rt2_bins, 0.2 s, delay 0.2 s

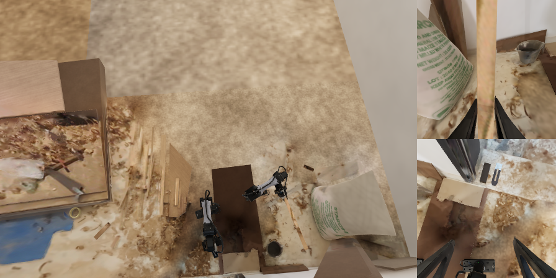R 277 -277 318, 49 1 -87, -1 -100 -1, 92. L 133 386 232, 94 15 -32, 4 -94 -33, 25. Camera 186 -283 2440, -31 11 -94, 33 94 0

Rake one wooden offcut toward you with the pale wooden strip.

0 128 128 128 128 128 128 0 140 108 123 133 140 98 255
